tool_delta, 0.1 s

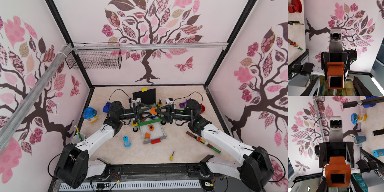R 70 583 367, -99 7 16, 5 99 -13, 33. L 26 585 379, 99 -3 14, -4 -99 13, 54. Camera 888, -1 77 64, 100 1 0

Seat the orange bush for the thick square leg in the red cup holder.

R503498491497501500467 L498499471503499502501
